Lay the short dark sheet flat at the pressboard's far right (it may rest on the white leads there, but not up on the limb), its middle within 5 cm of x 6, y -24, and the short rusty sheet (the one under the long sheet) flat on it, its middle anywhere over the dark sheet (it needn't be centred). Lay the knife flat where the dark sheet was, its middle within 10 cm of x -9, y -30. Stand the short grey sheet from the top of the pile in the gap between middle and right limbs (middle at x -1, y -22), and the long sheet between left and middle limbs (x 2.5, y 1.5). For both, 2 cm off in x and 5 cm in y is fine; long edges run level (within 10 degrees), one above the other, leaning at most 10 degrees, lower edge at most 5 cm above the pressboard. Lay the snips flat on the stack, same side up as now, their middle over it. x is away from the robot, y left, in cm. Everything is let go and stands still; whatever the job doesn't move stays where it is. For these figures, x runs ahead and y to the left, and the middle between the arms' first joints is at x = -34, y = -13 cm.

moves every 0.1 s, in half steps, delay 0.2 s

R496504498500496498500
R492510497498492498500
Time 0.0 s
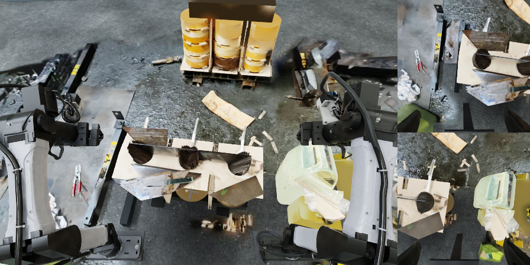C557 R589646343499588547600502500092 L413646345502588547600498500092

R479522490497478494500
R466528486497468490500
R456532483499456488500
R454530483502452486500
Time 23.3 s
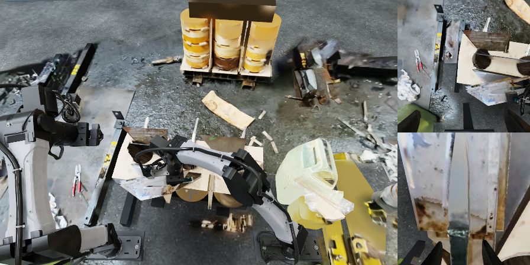C557 R473717337481598495485502599043 L413646345502588547600498500092

R504504502
R502504502
R502504502
hold
hold
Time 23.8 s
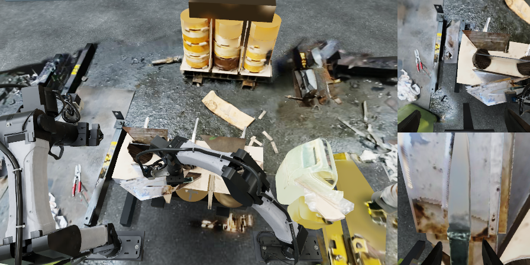C557 R473718337482598494485503599043 L413646345502588547600498500092

hold
hold
R500500500500500500469
R500500500500500500469
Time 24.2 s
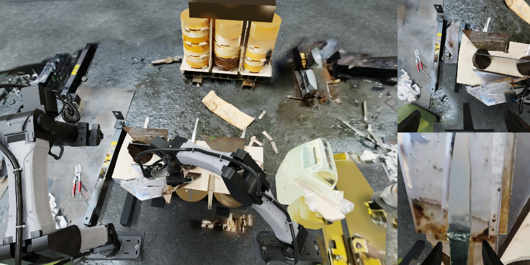C557 R473718337482598494484503599043 L413646345502588547600498500092

R500500500500500500485
R502500500500500500490
R500500500500500500490
R500500500500500500490
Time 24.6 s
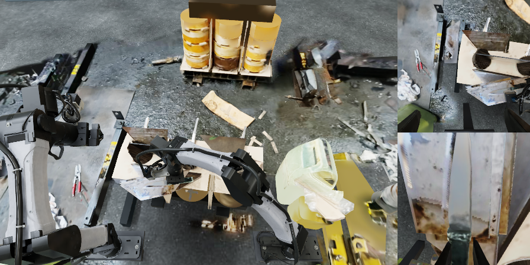C557 R473718337482598494484503599022 L413646345502588547600498500092

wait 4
R498490502502500502490 L504506498500504500500
R496478502504500504490 L506514495498510502500
R494454499507500509490 L515534488496522504500
R490430497509500513490 L524544483497534506500
R505418491512502515490 L536554476497546506500
R519410488512504517490 L542558475497554508500
R541418491512508515490 L544562475497558508500
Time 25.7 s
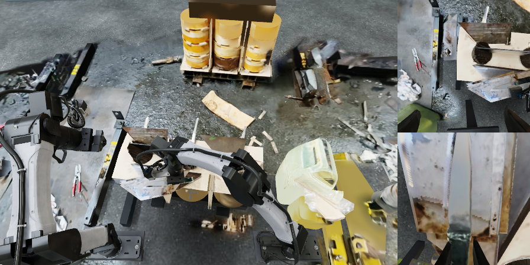C557 R474718336481598495484502599022 L414653343504590543600500492092

R558432496509510511490 L544564475497560508500
R572452498507512507490 L544564475497560506500
R579462507505514506490 L544564475497562506500
R579464509505516506490 L544564475497562506500
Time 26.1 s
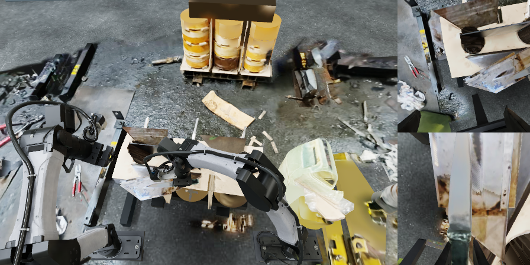C557 R481713332478598497485500599022 L420665339511592536594502467092

R577462508507514507490 L543564473497562508500
R575462506507512507490 L543564473499560506500
R575462506507510507490 L541564473499560506500
R575466506507510507490 L539564474497558506500
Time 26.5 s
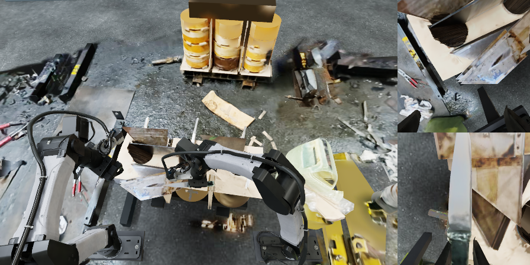C557 R496714332480598497492502600022 L425677335516595528581504441092

R575468506507510507490 L541566473497560506500
R575470504507510507490 L540566476497558506500
R573472504507508507490 L540568476495556507500
R573474504507508505490 L540570480495552507500
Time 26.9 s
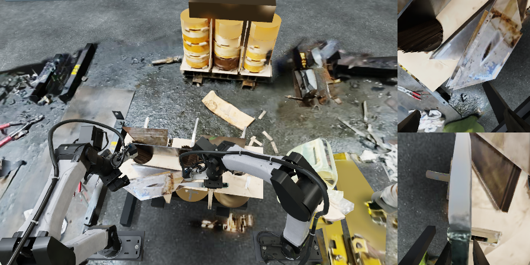C557 R511714331481598498499502600022 L431688331519596520560504420092

R573476504507508505490 L540574482493548507500
R573478504507508505490 L539574486493542507500
R575478504507506505490 L539572488493538507500
R575480504507506505490 L529558489495528507500
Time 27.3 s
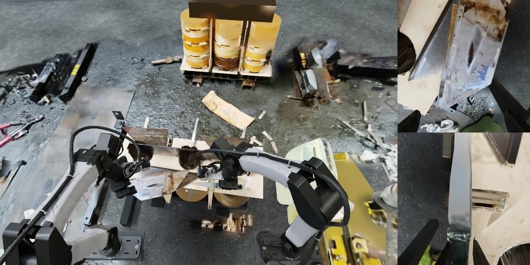C557 R525714330482598498505503600022 L438700329521597512537504407092

R575482502507506505490 L521544490494522505500
R576482500506506503490 L511524493496512504500
R570484498504504504490 L505514493496508502500
R548482499504500504490 L501508494
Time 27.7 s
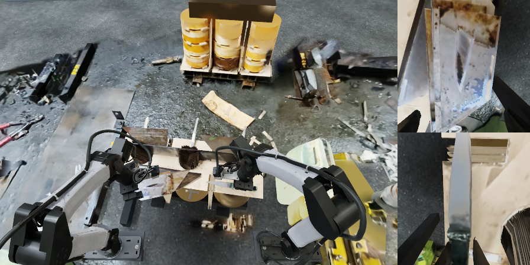C557 R539714330482598499512503599022 L443708328520598507524502403092

R536490500504500504490 L501508494
R532496499506500503490 L502506496
R526496499506500503490 L502506496
R515498504506500503490 L502506496
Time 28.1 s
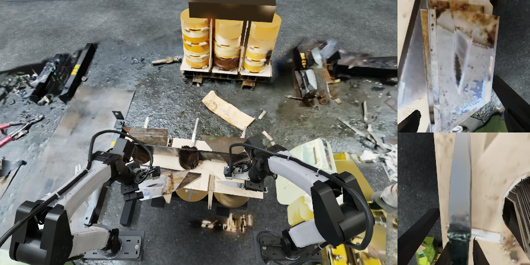C557 R548715329482598499515504599022 L443709328520598506523502403092

R503500510508498503490 L500504496
R501504508506500503490
R502506504
R502506504
